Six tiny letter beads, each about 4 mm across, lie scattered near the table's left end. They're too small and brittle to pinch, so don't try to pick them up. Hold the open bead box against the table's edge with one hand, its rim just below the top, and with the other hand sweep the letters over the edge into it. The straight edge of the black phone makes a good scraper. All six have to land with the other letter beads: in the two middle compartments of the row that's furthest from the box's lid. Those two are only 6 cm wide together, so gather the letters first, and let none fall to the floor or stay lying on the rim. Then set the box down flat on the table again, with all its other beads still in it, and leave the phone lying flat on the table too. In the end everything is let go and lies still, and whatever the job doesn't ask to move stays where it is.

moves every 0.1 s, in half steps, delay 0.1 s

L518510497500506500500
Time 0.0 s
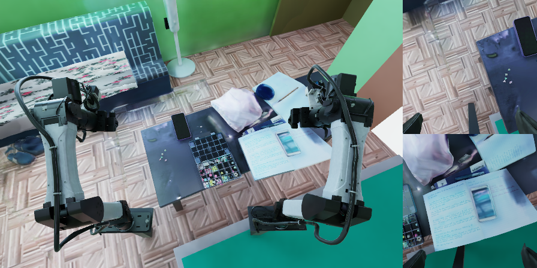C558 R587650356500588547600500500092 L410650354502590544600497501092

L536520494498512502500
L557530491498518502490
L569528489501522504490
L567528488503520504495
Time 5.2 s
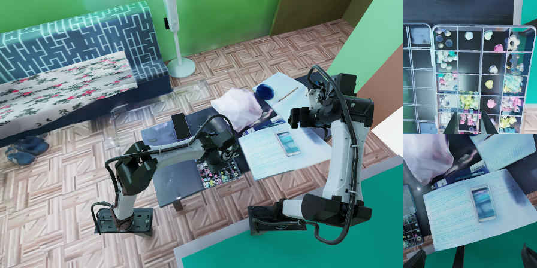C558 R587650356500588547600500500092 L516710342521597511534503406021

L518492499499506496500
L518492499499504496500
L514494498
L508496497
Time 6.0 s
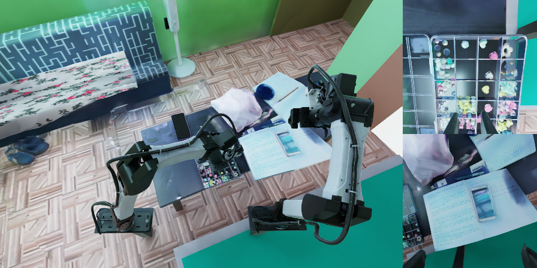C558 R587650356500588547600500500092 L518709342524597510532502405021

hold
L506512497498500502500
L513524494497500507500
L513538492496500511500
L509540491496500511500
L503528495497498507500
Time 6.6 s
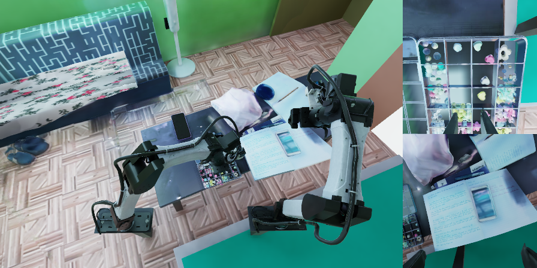C558 R587650356500588547600500500092 L520713340520598507530501405021

L498518500499496504500
L496514503499496504500
L496516503499496504500
L496516503
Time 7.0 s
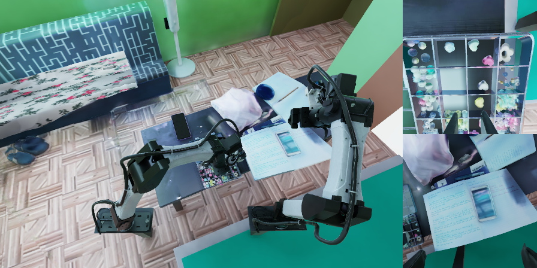C558 R587650356500588547600500500092 L520717339517598506530500404021

L494516503499496504500
L494514503499496504500
L494518501499496504500
L494514501
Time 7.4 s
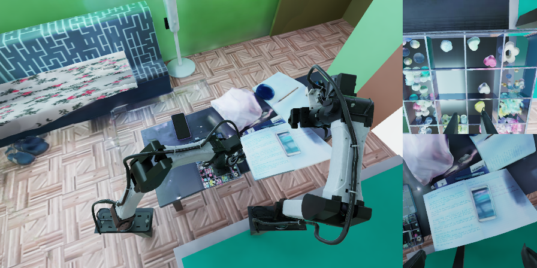C558 R587650356500588547600500500092 L520720339515599504530500404021

L496508503
L496508503
L496508503
L496506503
L496506503
L496506503
L496506503
L496504503
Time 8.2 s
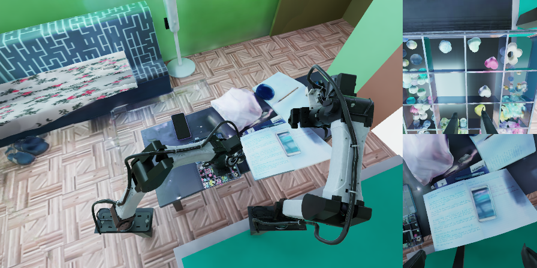C558 R587650356500588547600500500092 L520720339514599504530500405021

L496504501
L496502501
L496502501
L496502501
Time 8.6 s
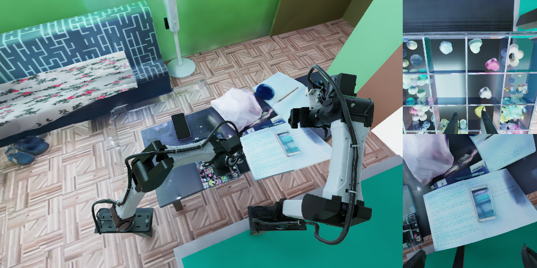C558 R587650356500588547600500500092 L520721339514599504531499405021

L496502501
L496502499
hold
hold
L496502499
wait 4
L498500498500500502479
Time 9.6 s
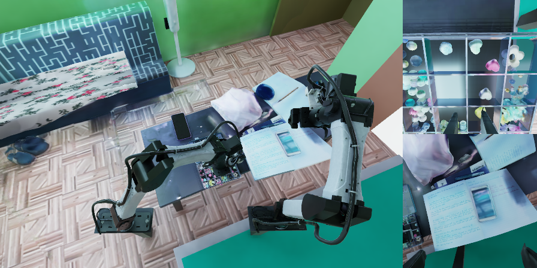C558 R587650356500588547600500500092 L520721339515599504531499405021

L498500498500500502479
L498500498498500502495
hold
hold
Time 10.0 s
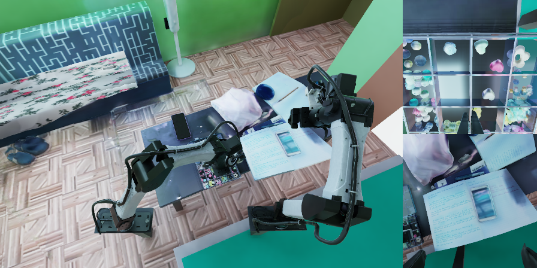C558 R587650356500588547600500500092 L520721340514599505531500405002

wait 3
L505480503503500495499
L509460505505500491499
L495434505503498493499
L481408505502496498499
L489400510503496493499
L484406527510484484499
L467416535513474480499
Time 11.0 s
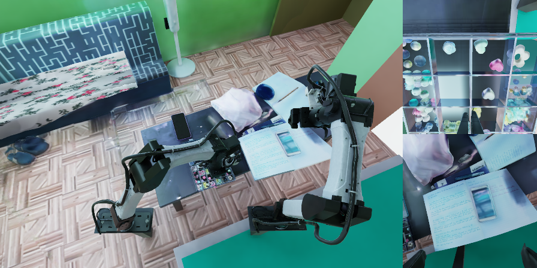C558 R587650356500588547600500500092 L513717336505600500532498405002

L454430531512470484499
R486508504 L441450527510466486499
R473514506502498500500 L435464526510462488499
R471518507 L441468525509466491499
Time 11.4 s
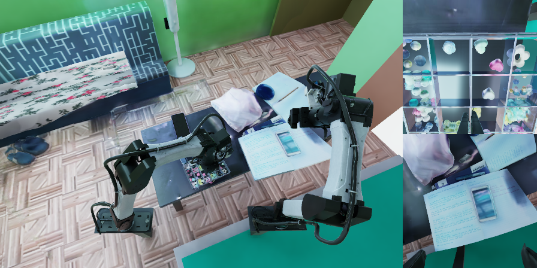C558 R586651357499588547600500501092 L504711339508600502546498411002

R457522507504500501500 L446464529513466490499
R443524509506500501500 L446466529513466490499
R436526508 L441468527513466490499
R436530508504504501500 L440468532513464490499
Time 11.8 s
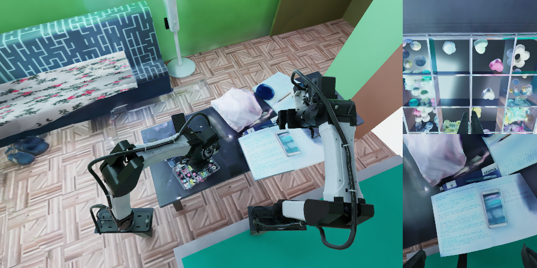C558 R577656359497588548600500506092 L492711340507600503560498420002

R437532510506504501500 L440468530515466490499
R435534510506504501500 L438470528513466492499
R462520504504506501500 L462470526513476492499
R462520504506508501500 L462472526513474492499
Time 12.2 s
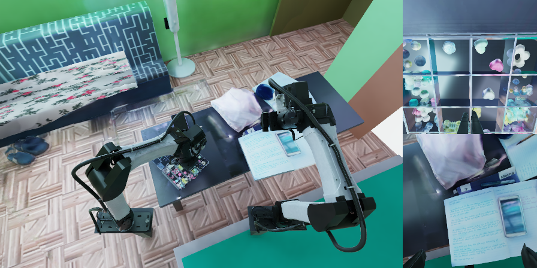C558 R565662362495587549600500510092 L481710342506600505573499432002

R451526512508506501500 L451476526513472494499
R435536512506502501500 L437476526513468494499
R460524506 L458474527515476494499
R461528508502506502500 L460474527515476494499
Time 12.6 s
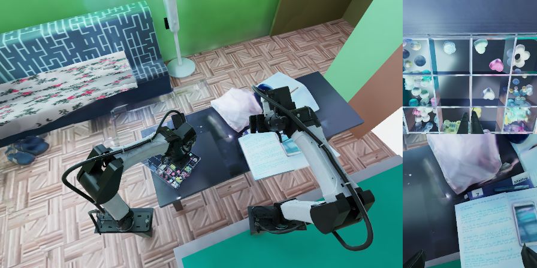C558 R555667364493585552599501512092 L472710344505600506582499442002

R450534516502504502500 L451476526515474494499
R434544516502502500500 L436478528513468494499
R434550516502502500500 L432478529514466496499
R434548516502502500500 L434478531514466496499
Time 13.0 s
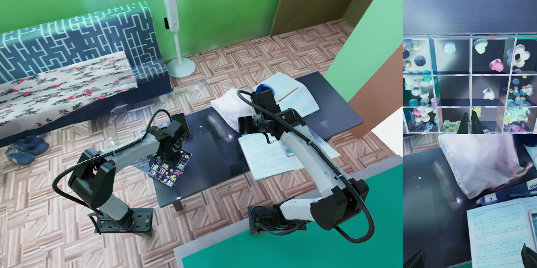C558 R545672366491584554599501514092 L463710345504600507589499454002

R436546518502502500500 L434480529514468496499
R434548518502502500500 L431480527514468498499
R434548516504502499500 L431482527514468498499
R434548516 L431482527514468498499
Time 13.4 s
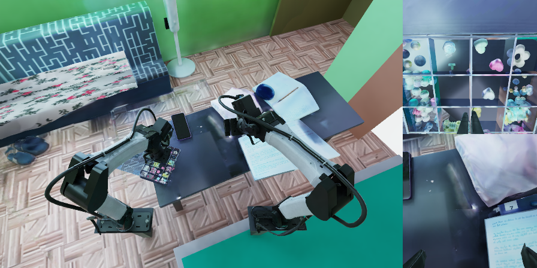C558 R532679370489583555599502517092 L451710347503600508596499471002

R434548516504502497500 L429482525514468500499
R434546518504502497500 L429482527514468500499
R434542520504502499500 L429482527516468500499
R458526515 L451482522514478500499
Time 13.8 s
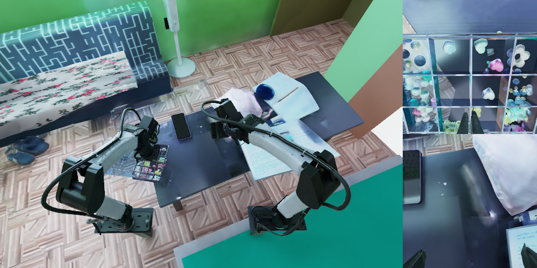C558 R520687372488582556598501520092 L440710349502600509599499489002

R454518517506502501500 L451482522514478502499
R441512525511500504500 L445482523514476502499
R423522528511498504500 L429482525514470502499
R421526526509498503500 L425484526514468502499
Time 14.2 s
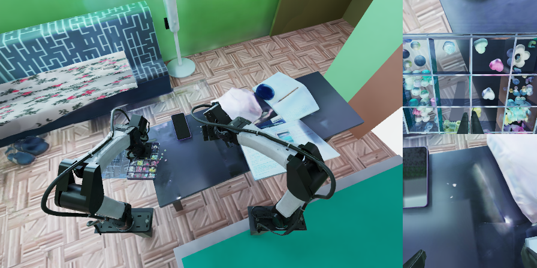C558 R511694374487582556598501521092 L431710350500600509600500502002

R421524526509500503500 L425484526512468502499
R419520529511500504500 L425486524513468504499
R418520531511500504500 L433502525513472504499
R420522531509500505500 L440520528513474504499
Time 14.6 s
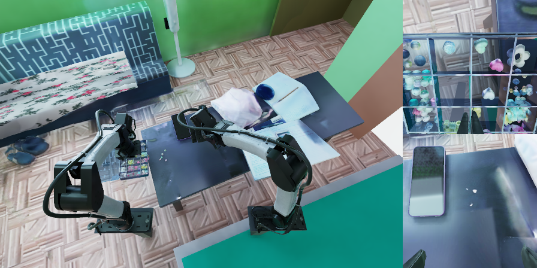C558 R499701377485581557597500525092 L419710352499599511598499520002

R420522531509500505500 L444536519507476505499
R445508523509500505500 L461528508503484504499
R448506520509500503500 L477528508505490503499
R451502522509500505500 L488528512507496505499
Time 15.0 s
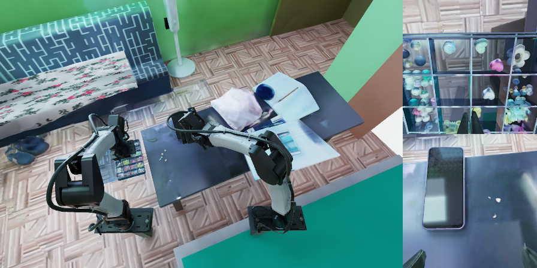C558 R489708380484580558596500527092 L413715354497599512595499530002

R445506523509500505500 L489534508505496505499
R452510518507500503500 L491530505503496504499
R460504516507502503500 L489522508505496503499
R470496515507502505500 L489512510507498505499
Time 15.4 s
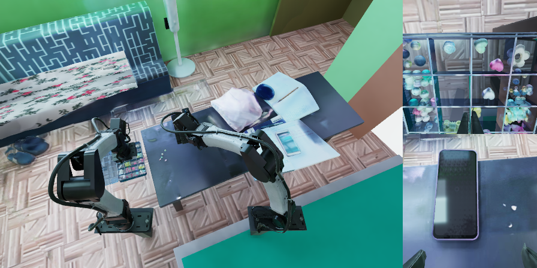C558 R482711381482579559596500529092 L412721354497599511595499531002

R472492514507502505500 L491510509507498505499
R474492514507502503500 L491510509507498505499
R472494513507502503500 L491512509507498505499
R473498510507502503500 L491512507505498505499
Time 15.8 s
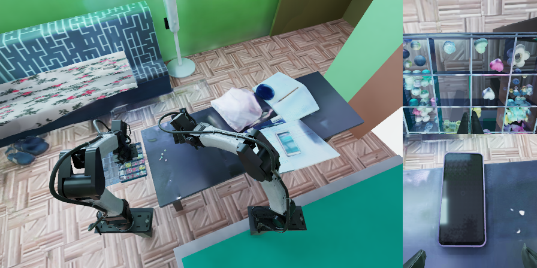C558 R479712383482578559596500529092 L412724354497599512595499531002

R473498510507502503500 L491512509505498503499
R474496512507502503500 L491510509507498505499
R479492511507502503500 L491504509507498505499
R483490511505502505500 L491500509505498505499
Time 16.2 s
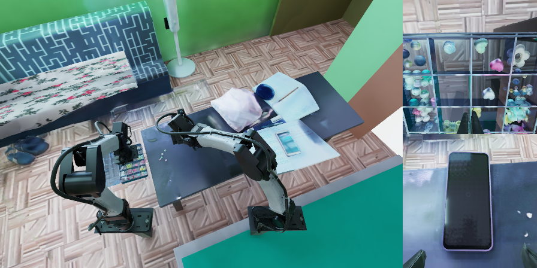C558 R477713383482578560596500530092 L412727354497599512595499531002

R485488510505502505500 L492496511507498505499
R487488510505502503500 L492494511507498505499
R487488508505502503500 L492492513507498505499
R487488508505502503500 L492492513507498505499
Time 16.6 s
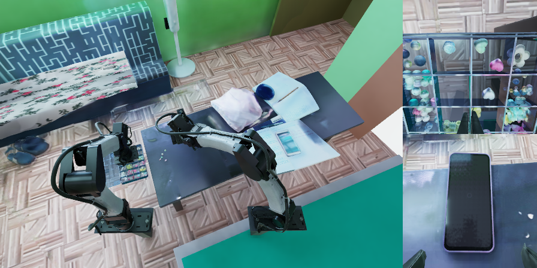C558 R477713383481578560596500530092 L412728354497599512595499531002

R491492505 L494494511507498503499
R494496503 L495494509
L497494505
L498496502
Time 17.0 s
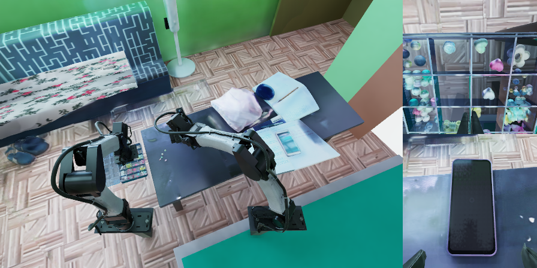C558 R475712384481577561596501529092 L412727355495599513595500532002

L498496502
L498496502
L498496500
L498496500
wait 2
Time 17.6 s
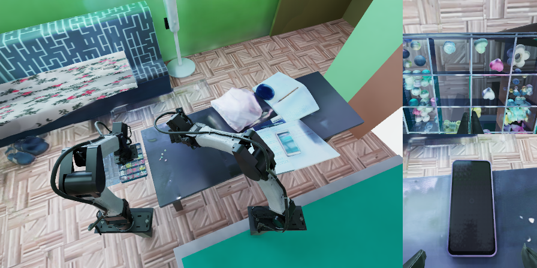C558 R475712384481576562596501529092 L411727355495599514595500532002

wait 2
R496510513500502502500 L509498503500502500499
R492518526503502504500 L517496505500504500499
R489528536 L522496509
R492536542502502502500 L524496510
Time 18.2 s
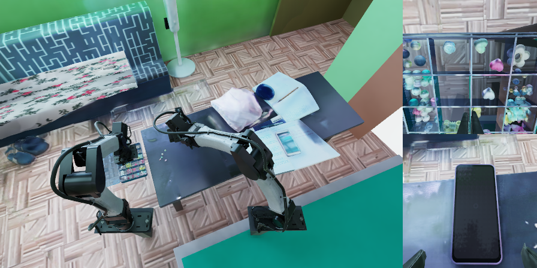C558 R473713386480575563596502529092 L412727355495599514595500532002

R494534541 L524496510
R502532540 L522496511
R507524531 L516496512
R509520521 L510496511
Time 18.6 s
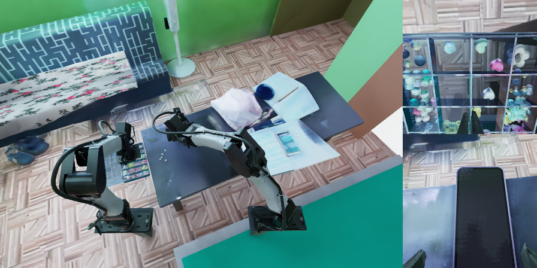C558 R470719391479574564596503527092 L415727355495599514595500531002

R510520513498498498500 L508496511
R511522508 L506496511
R513522506495498495500 L506496511
R515524504495498495500 L504496510
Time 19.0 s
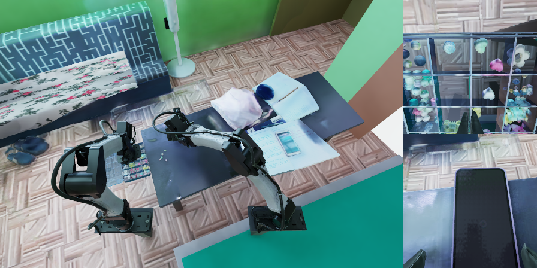C558 R470721392479574564596503527092 L415727355495599515595500532002

R515524504495498495500 L505498507
R515526504493498495500 L505502505
R515526504493498495500 L505502503
R515522504495498495500 L506502501
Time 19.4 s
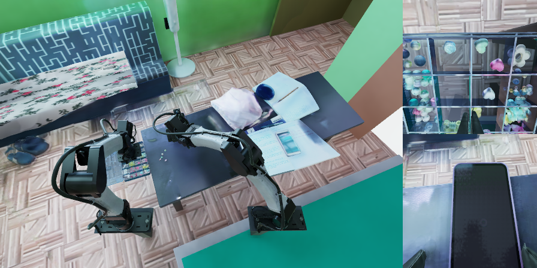C558 R470723392480574564596503527092 L415726356494599515595501532002

R517522503495498495500 L506500501
R517522503493498495500 L506500501
R517522503493498495500 L504500499
R517522503495498495500
R517522503493498495500
R516520501493498495500
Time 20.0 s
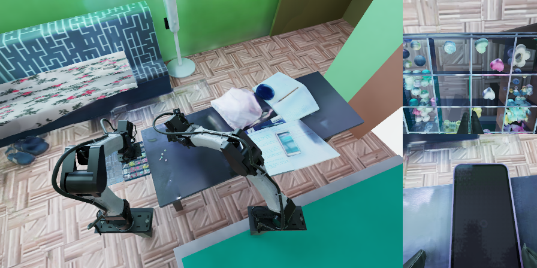C558 R470723392480574564596502528092 L415726356494599514595501533002

R514520500495500497500
R510518496
R501502494
R501500492
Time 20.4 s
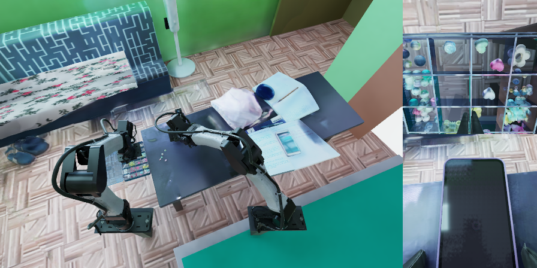C558 R472725393481576562596502527092 L415726356494599514595501533002

R499500494
R501500494
R501500494
R501500494
R503500495
R504500497
R504500497
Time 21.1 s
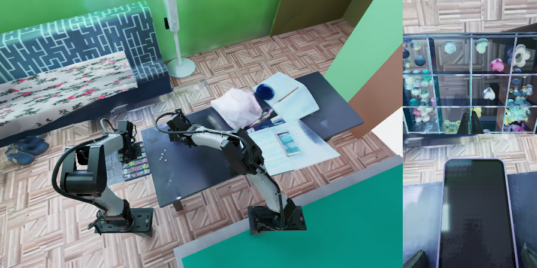C558 R472725393481576563596502527092 L415726356494599514595501533002

R504500497
R504500497500500498460
R504500499500500498460
R502500500498500498460
R500500500500500498460
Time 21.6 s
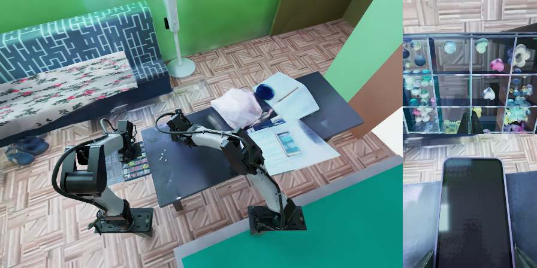C558 R472725393481576563596502527073 L415726356494599514595501533002

R498498500500500500460
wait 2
R498476502503500504490
R495456505505500505490
R492416501508496511490
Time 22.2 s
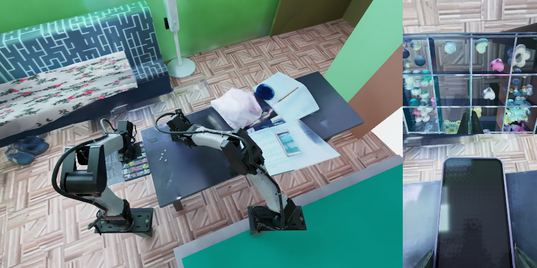C558 R472725393481576562596502527073 L415726356494599514595501533002

R486376500512492514490
R484356478508480511490
R478334463508468511490
R472348478511474517490
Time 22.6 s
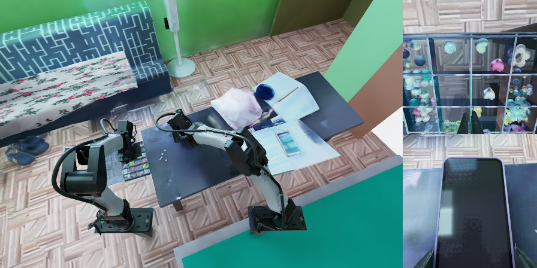C558 R476721388483580557595497532073 L415726356494599514595501532002

R463368473513466520490
R466398461509460517490
R469420446508450515490
R463422445509446521490
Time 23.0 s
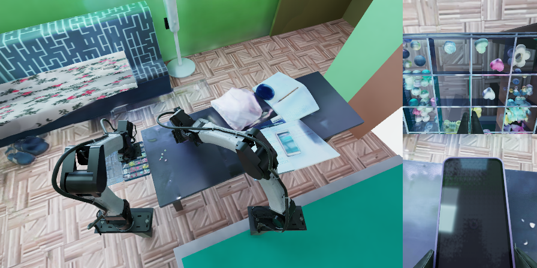C558 R476712381475582552588498547073 L415726356494599514595501532002

R459418444512442522490
R457418444512440524490
R455420444512440524490
R457424442510440525490
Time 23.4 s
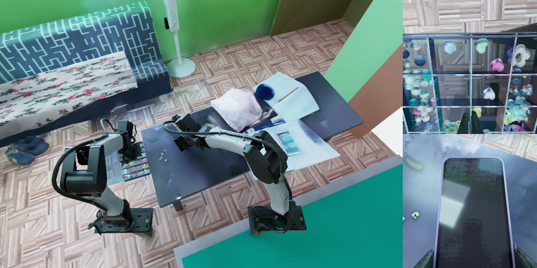C558 R476712371461583541573500568073 L415726356494599514595501532002

R457424442510440525490
R456424440510438527490
R456422440511438529490
R456424440511438529490
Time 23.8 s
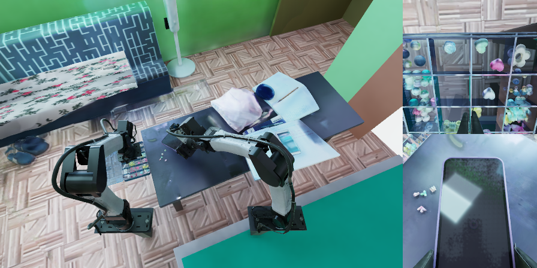C558 R476712361451583526552503585073 L415726356494599514595501532002

R458424440509438529490
R458426438509438529490
R462436435508438527490
R463446433508436527490
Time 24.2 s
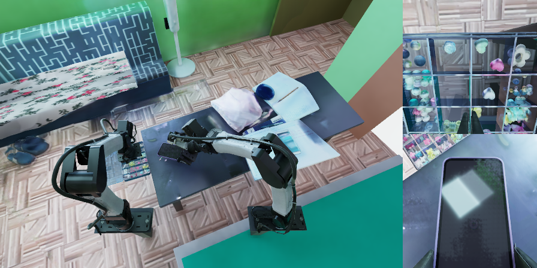C558 R475712351444582510527507596073 L415726356494599514595501532002

R466444449508452527490
R465452457506458527490
R466458463506466525490
R466464465504468524490
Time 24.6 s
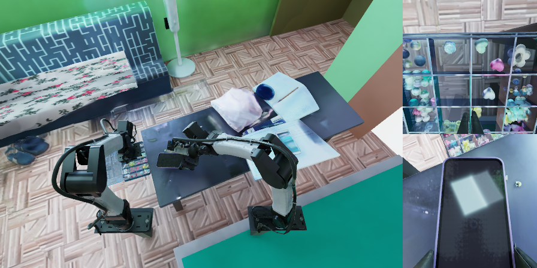C558 R474714344441581497505508600073 L415726356494599514595501532002

R467468469504470524490
R466468475504474524490
R468472479503478522490
R467476481501480520490
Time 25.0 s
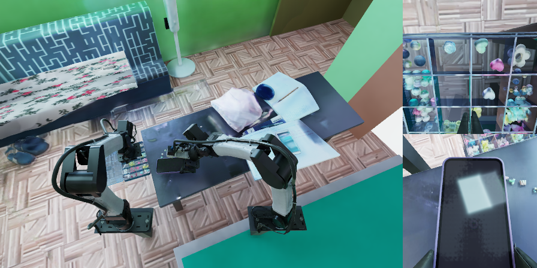C558 R474715340440579491494507600073 L415726356494599514595501532002

R467478481501482520490
R469482481501482518490
R469484481499482518490
R470480487499486518490
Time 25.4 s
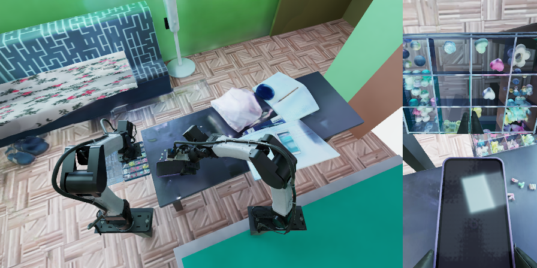C558 R474716338440579488489506599073 L415726356494599514595501532002

R470478490499490516490
R470472492499492518490
R469470493499492518490
R470472492499492518490
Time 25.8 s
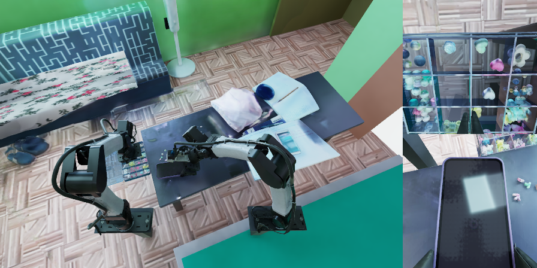C558 R474717337440579487487507599073 L415726356494599514595501532002

R471470494499492516490
R477476493498494512490
R481480497500496510490
R484482500501498508490
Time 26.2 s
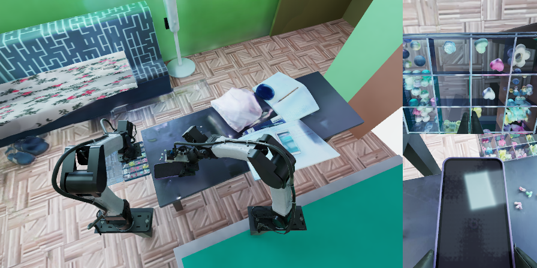C558 R472715336437576484484507598073 L415726356494599514595501532002

R490486504
R493490505
R495490507
R495490507
